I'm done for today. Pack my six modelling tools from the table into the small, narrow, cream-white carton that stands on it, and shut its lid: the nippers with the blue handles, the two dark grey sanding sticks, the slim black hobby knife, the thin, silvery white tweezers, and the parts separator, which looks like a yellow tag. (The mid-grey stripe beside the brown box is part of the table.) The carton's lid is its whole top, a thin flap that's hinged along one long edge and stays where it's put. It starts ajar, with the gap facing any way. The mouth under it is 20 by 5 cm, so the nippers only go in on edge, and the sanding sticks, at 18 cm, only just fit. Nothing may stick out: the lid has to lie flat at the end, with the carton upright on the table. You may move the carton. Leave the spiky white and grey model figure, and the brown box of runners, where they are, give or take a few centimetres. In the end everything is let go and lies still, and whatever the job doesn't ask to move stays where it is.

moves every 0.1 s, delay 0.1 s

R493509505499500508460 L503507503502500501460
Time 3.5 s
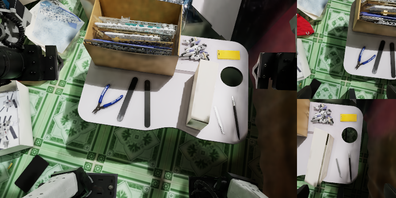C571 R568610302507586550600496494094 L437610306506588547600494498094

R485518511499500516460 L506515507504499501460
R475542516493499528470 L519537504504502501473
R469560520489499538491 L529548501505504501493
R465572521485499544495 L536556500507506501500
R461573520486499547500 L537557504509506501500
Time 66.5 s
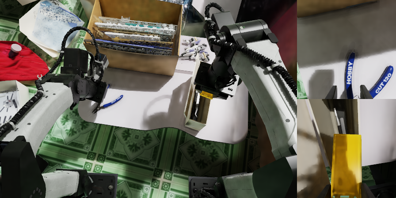C571 R539648303501600498593498464038 L455675315516594531594495466029

R492484492504496504490
R492485492503496504490
R492484492503497504490
R494486493503497503490
R496490495502498502490
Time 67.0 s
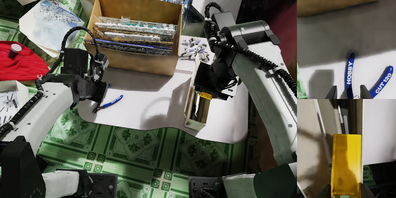C571 R538647302499600500594501467038 L455675315516594531594495466029

R498494498
R499498501
R500499502
R500499503
R500499503
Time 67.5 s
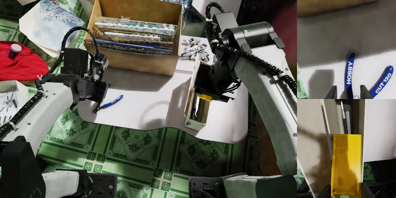C571 R537645300498600500595502469038 L455675315516594531594495466029

R500499503
R500499503
R500500502
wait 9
R499504500497499502490 L501501504502501500505
R497506498495497504490 L502503508504501500505
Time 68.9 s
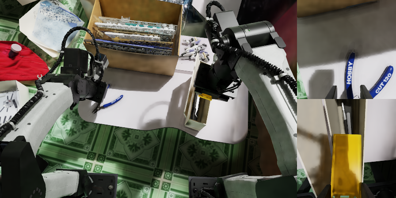C571 R537644301498600501595503469038 L455675315516594531594495466029

R498512499491497505490 L502509509504501500500
R500516500488497506490 L502516509503502500500
R502518501485497507490 L501522505
R505517500483498507490 L501524502500501500500
R505518502482499507490 L501520500
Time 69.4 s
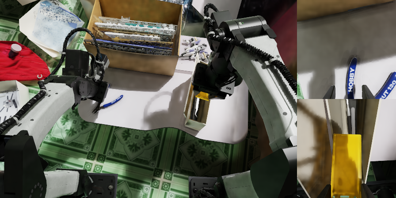C571 R536649302493599490596504472038 L455678316516593533594496466033

R504516503481499507490 L501516501500501500500
R504514506487500506490 L501513500499501500500
R504515507492501504490 L501512498
R504512499495501503490 L501510497
R504509496495502501490 L501509498
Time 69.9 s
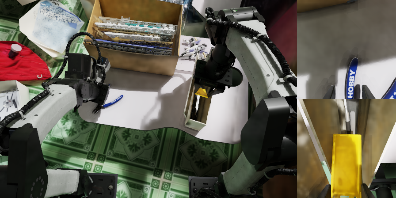C571 R537656306488596475596505472038 L455682316516593532594496466033

R504506496497502501490 L501508499
R504506496497502501490 L501507500
R504506496497502501490 L501507500
R504506496496502501490 L501507499
R504506496497502501490 L501507499
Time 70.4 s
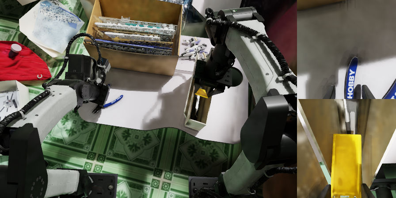C571 R537657306488596474596505472038 L455683315516593532594496466033

R504506496497502501490 L501504500
R503506496497501500490 L501502501
R501504498
R500502499
hold
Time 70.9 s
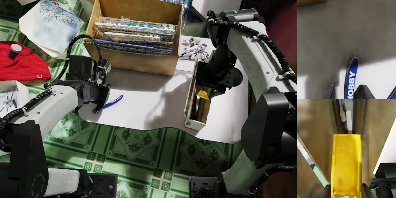C571 R538658305487595472596504471038 L455684315516593532594496465033

hold
hold
R500500499500500500514 L500500499499500500466
R500500499500500500508 L500500499499500500466
L500499499499500500486
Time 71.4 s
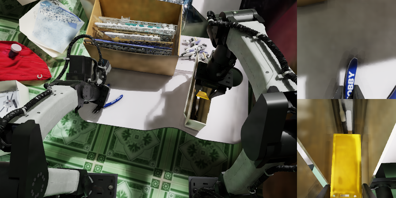C571 R538658305487595472596504471044 L455684315516593532594496465012

L500499499499500500490
L500499499499500500490
L500500499499500500490
hold
L503495495497498497490
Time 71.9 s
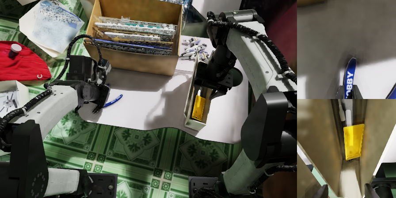C571 R538658304487595471596504471046 L455684315516593532594496465010

R500498501500501500500 L505491491494497495490
R500497502502501499500 L515477489497494489490
R500495503504500499500 L525463488500492483490
R497482497508499503500 L543448488505487471490
R495469490511498506500 L559438488508484461490
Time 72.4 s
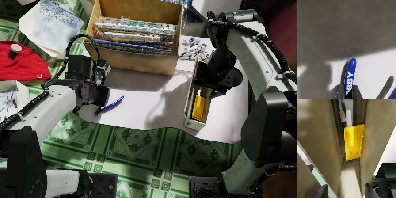C571 R538658305487595472596504471046 L458680312522593530594487470010

R493448490517497513500 L569437485503483454490
R492433494522496519500 L571441483495484451490
R478431505524498524500 L565444493490486453490
R463432516525499527500 L560445501487489456490
R441446519523497530500 L543453509492492467490
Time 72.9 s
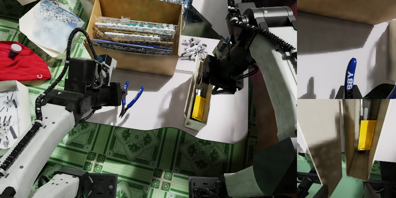C571 R535641304470595494593527475046 L480661306556575535582445488010

R428457519522496532500 L530458517498495478490
R422472518521494531500 L519470515501497486490
R424483518520494530500 L513478511503499491490
R445492516517495522500 L511480509504500493490
R463495516515496514500 L510480509506500494490
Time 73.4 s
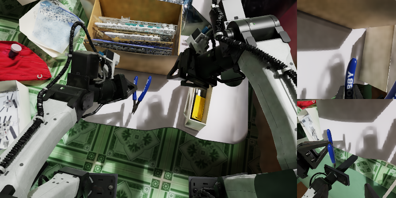C571 R512634307442581506580559489046 L488654308566567533571430500010

R479489514513498509500 L509480509506501494490
R487485511511499507500 L509480509507501494490
R490484507509500505500 L507482509506501495490
R491484504507500505500 L505486507505501497490
R492485503506500504500 L503491504504501498490
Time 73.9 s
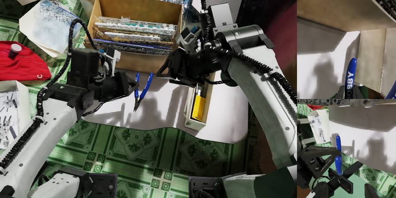C571 R507636310436576510576564495046 L489651310569564534569427498010

R492485502506500504500 L501496501
R494487501505500503500
R496491501504500502500
R498497501 L499501498
L499501498
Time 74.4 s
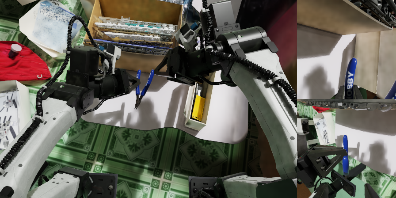C571 R505632311434573515574567499046 L490649311570562536567426496010

L499501498
L499501498
L499502498
L499503498
L499504498
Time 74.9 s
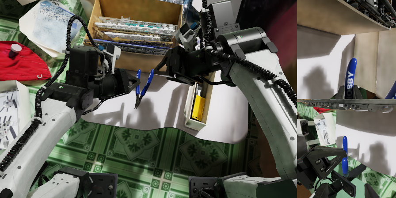C571 R505632311434573515574567499046 L490649311570561536567426495010

L499504498
L499504498
L499503498
L499503499
L500502499
L500502499
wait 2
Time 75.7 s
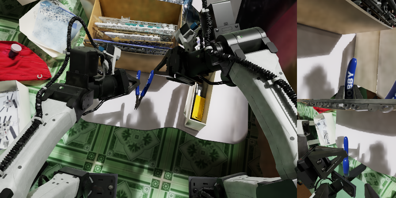C571 R505632311434573515574567499046 L490649310570562536567426496010

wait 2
R498502505501501500500
R495504511502502500500
R489510513502503500500
R484516514501503500500
R482522513
R481524514501502499500
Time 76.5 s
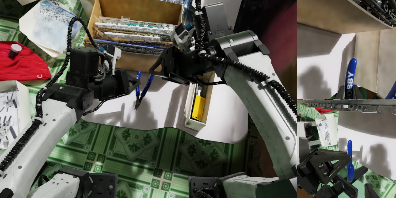C571 R501633312432572516573569500046 L490649310570562536567426496010

R486523511500501498500
R490520506499500498500
R496514506
R500511506
R501509507
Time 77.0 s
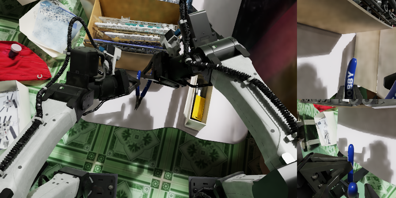C571 R496639312432572514573569500046 L490649310570562536567426496010

R501509507
R501508506
R501509506
R501507505
R501505504
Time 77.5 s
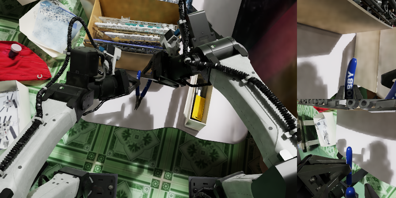C571 R496640313433573514573568499046 L490649310570562536567426496010

R501502502
hold
hold
R500500500500500500460
R500500500500500500460
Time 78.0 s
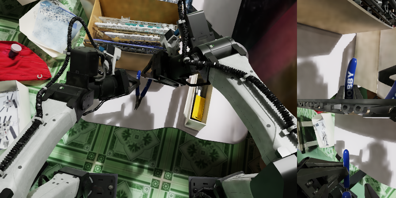C571 R496641314434573515574567499036 L490649310570562536567426496010

R500499500500500500475
R500499500500500500490
R500499500500500500490
R500499500500500500490
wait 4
L500501497499501500520
L500502495498502500520
L496499491498503500516
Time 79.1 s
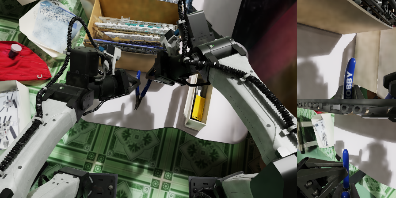C571 R496641314434574515574567499010 L490649310570562536567426496021

L493496487497504500500
R509495492498500497490 L484488483497503501500
R519491485496501493490 L476480481498502501500
R536477478496504489490 L460475481500500506500
R549461474498505486490 L448473480502499512500
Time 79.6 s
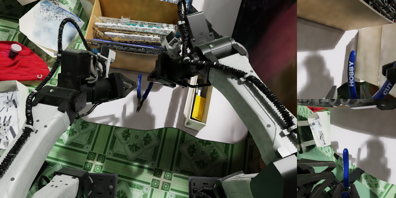C571 R498642311437577512577564495010 L484647307568564536570428495029

R561449476501507485490 L437475474503499519500
R565446477502507485490 L430479468502500524500
R564457479500506484490 L427482463502501527500
R561468481497505483490 L427484461501502528500
R558478484495505483491 L430484459501503528500
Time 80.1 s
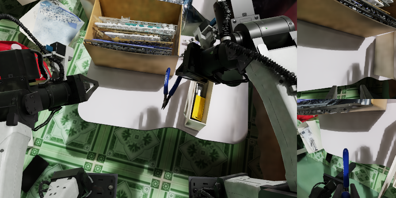C571 R518626309452586520585551486010 L458634302549572549585447493029

R555484488494504483490 L433483460501503527500
R550499498492504483490 L436480463503504526500
R546509506492503482490 L439478467504505525500
R538520515493502483491 L452482475503504521500
R531526522495502484491 L463486482502503516500
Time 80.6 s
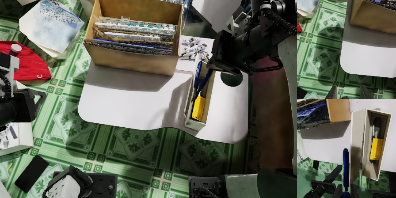C571 R536622312471594520591534477010 L427625292518578559598481496029

R522532522496501486490 L482495490499504508500
R515535523496500487490 L493499494498503502500
R507535519497499489490 L500501496497502499500
R503537514495499490490 L501501496497501497500
R497531504494497493490 L501501496497500496500
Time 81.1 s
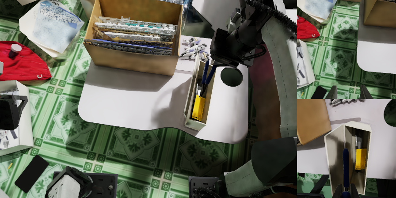C571 R542635320484598512595519474010 L420623289509578562600494493029

R496523498494497496490 L501501496497500496500
R500513496496498498490 L501501497498499497500
R502507495497499498490 L502501498498500497500
R503505496
R503505496
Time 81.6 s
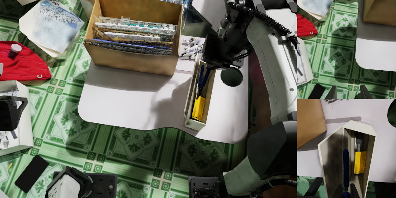C571 R540641321487599508596515476010 L420623288511580559599491493029

R503505496
R503505496
R502504496
R502503497
R501502498
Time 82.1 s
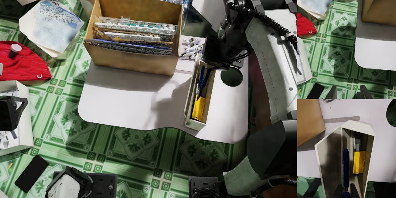C571 R541642321488599507596514476010 L420623288512580559599490493029

hold
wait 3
R500501503502500500490
R501503506503500500490
R502508507504500500490
R503510508504500500490
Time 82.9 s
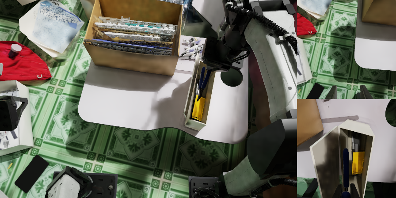C571 R541644321488599506596513476010 L421623288512580559599490493029

R502513507504500500490
R502513507505501501490
R502514507505501501490
R502513507505501501490
R502510508506501501490
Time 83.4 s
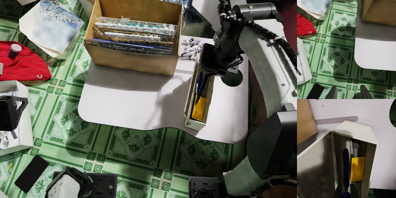C571 R541653321489599505596512476010 L421623288512580559599490493029

R502510507506500501490
R501511506505500501490
R501510506505500501490
R501509507505501501490
R502510506505501501490
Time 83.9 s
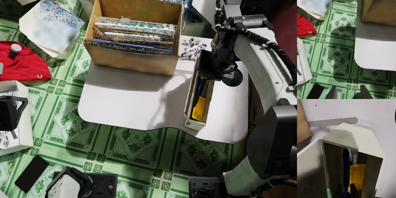C571 R541660320489599505596512476010 L421623288512580559599490493029

R502510505504501501490
R502509504503501501490
R501506503502500500490
R501504500501500500490
R502502500
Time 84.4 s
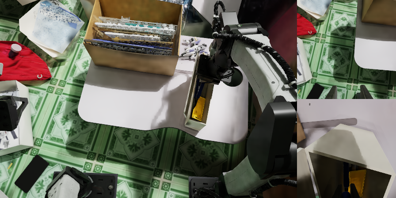C571 R541665320489599506596513476010 L421623288512580559599490493029

R503500500
R502499502
R502498502
R502498502
R503498502
R502499502
R501498501
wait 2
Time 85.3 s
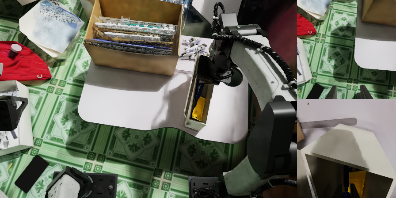C571 R541666320489599506596513476010 L421623288512580559599490493029

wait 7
R500498499500500500514
R500498497499500500512
R501496495498500500510
R501493493497500500500
R501484492497501500500
R502475492496501500500
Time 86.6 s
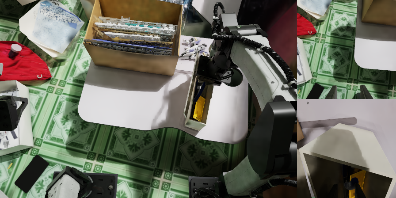C571 R541666319489599505596512476021 L421623288512580559599490493029

R504463493498502498500
R506456494499503497500
R507450486500505495500
R508447480500507493500
R499446476501507492500
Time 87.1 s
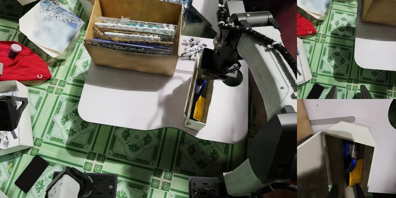C571 R542653319491599507596510475021 L421623288512580559599490493029

R490446477501507491500
R471457481500504492500
R460468486498503492500
R457488492495503492500
R459504498493504492500
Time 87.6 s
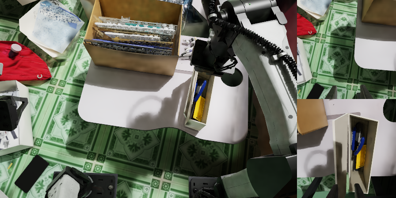C571 R532635315499599515597505477021 L421623288512580559599490493029

R470519502491503493500
R479523503491502495500
R491514502494503497500
R497506502497503498500
R499502501498503498500
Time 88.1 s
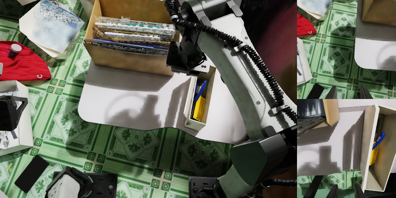C571 R521638315503600509598499478021 L420623288512580559599490493029

R499502501498503498500
R499502501498503498500
R499503501498502498500
R499504500497502498500
R500505499497501498500
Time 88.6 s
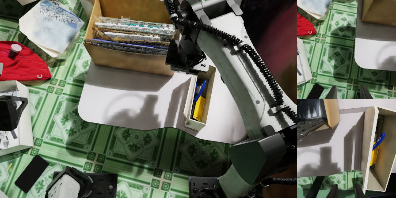C571 R521638316503600509597499477021 L420623288512580559599490493029

R501503499
hold
hold
hold
hold
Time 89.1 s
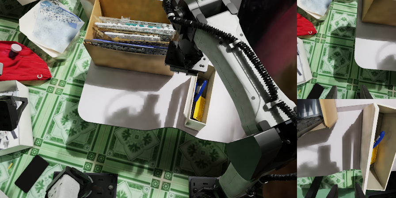C571 R521639316505600507597497476021 L420623288512580559599490493029

hold
R498503505502500501500
R497507509504500502500
R498517509504499502500
R499526509504498502500
R507525504503498501500
R514517502504497502500
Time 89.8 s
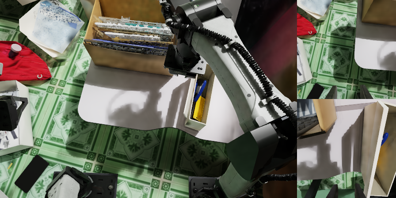C571 R521645316505600505597496476021 L420623288512580559599490493029

R523506501506497503500
R532498500507497503500
R535498501508498503500
R534503501508497503500
R529513501507497502500
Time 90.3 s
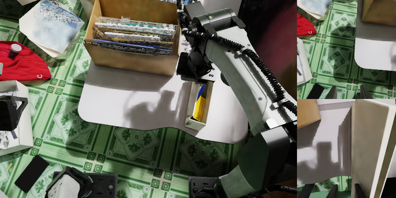C571 R531651313506600505597496476021 L420623288512580559599490493029

R525519501507498502500
R517520502506498502500
R511518502506499502500
R506511502505499502500
R505507499503500502500
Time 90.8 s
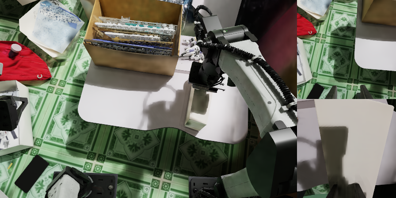C571 R538659311506600504597496476021 L420623288512580559599490493029

R505507499
R505507499
R505507499
R505507499
R505507499
R505507499
R505507499
R505507499
R507501495499499500538
R509495490497498499538
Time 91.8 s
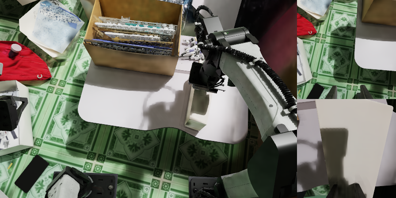C571 R538658311506600506597496476030 L420623288512580559599490493029

R514481483500496499521
R520467476502495499500
R530454466509496500500
R537447456513497501500
R540449449514497501500
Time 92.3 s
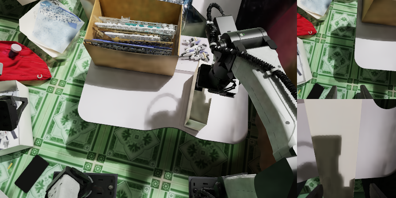C571 R544650305506599509597496477059 L420623288512580559599490493029

R540457446511496501500
R532470459509498500500
R524479472508499499500
R510492485505497500500
R503498493503497501500
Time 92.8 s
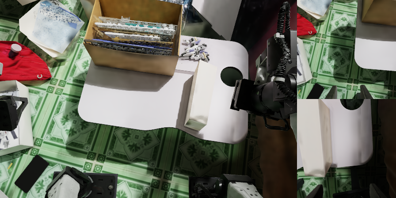C571 R559632290509596526596499473059 L420623288512580559599490493029

R500501496502497502500
R499502497502497502500
R499502498502498502500
R498502498502498502500
R498501499502498502500
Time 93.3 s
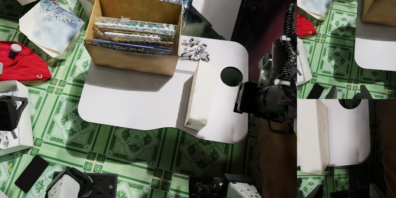C571 R560632289509596526597498474059 L420623288512580559599490493029

R498499500502499502500
R498499501
R499500502
hold
R500500502
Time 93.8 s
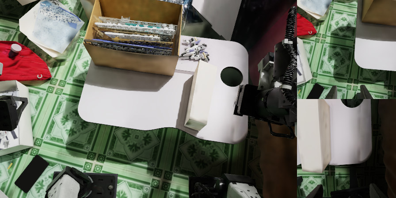C571 R559633288507596527597500475059 L420623288512580559599490493029

R500499502
R501499502
R501499502
R501499502
R500500502
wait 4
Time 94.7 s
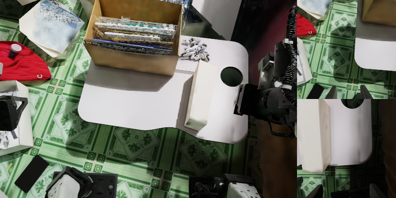C571 R559632288507596528597500475059 L420623288512580559599490493029

hold
hold
hold
hold
hold
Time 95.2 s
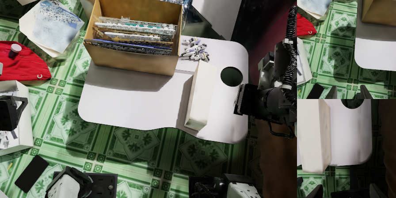C571 R559633288507596528597500475059 L420623288512580559599490493029

hold
hold
hold
hold
hold
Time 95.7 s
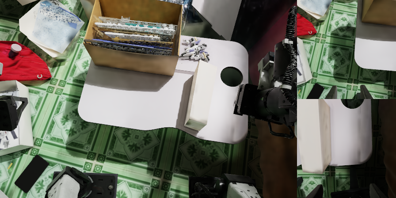C571 R559633288507596528597500475059 L420623288512580559599490493029

hold
